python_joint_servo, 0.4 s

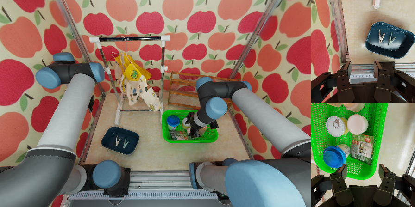R joints -178 -105 118 64 81 -93, 222 -121 236, 21 17 -96, -97 -9 -23, 60. L joints -176 -105 104 -74 -89 4, 301 463 332, -26 0 -97, 0 -100 0, 44. Camera -137 63 893, 65 1 -76, -1 -100 -2
right.servo_j([-3.107, -1.826, 2.065, 1.114, 1.408, -1.625])
right.gripper.move(0.060)
left.servo_j([-3.073, -1.840, 1.819, -1.287, -1.554, 0.069])
left.gripper.move(0.044)

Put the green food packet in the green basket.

right.servo_j([-3.110, -1.827, 2.049, 1.130, 1.406, -1.633])
